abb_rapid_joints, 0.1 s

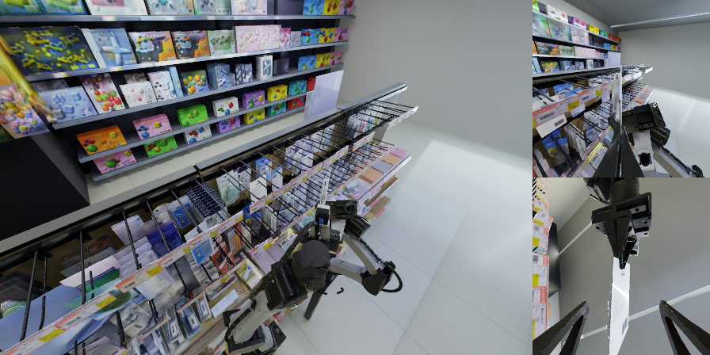R joints -7 42 57 79 -47 -48, 42 -113 601, 3 73 69, -83 -36 42, 92. L joints -112 79 133 -47 -51 1, 31 -43 630, 49 -87 8, -87 -48 9, 2. Camera -133 322 1082, 58 -51 -64, -66 -75 0
T_ROB_R: MoveAbsJ [-6.9,41.6,57.0,78.8,-46.6,-48.3], vmax, fine, tool0;
T_ROB_R: g_MoveTo 91.9;
T_ROB_L: MoveAbsJ [-111.8,78.8,133.1,-46.9,-51.0,0.7], vmax, fine, tool0;
T_ROB_L: g_MoveTo 1.9;

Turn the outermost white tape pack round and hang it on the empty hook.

T_ROB_R: MoveAbsJ [-7.0,42.0,55.6,77.7,-47.8,-45.3], vmax, fine, tool0;
T_ROB_R: g_MoveTo 93.2;
T_ROB_L: MoveAbsJ [-112.0,77.1,131.8,-43.5,-51.8,-39.0], vmax, fine, tool0;
T_ROB_L: g_MoveTo 0.0;
